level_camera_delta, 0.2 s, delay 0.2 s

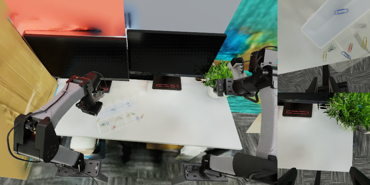R 385 517 373, 1 88 47, 100 -1 -2, 92. L -226 708 351, 0 100 -2, 94 0 -33, 20. Camera 838, 1 82 57, 100 -1 0

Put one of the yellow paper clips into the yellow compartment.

L501515498501503500499
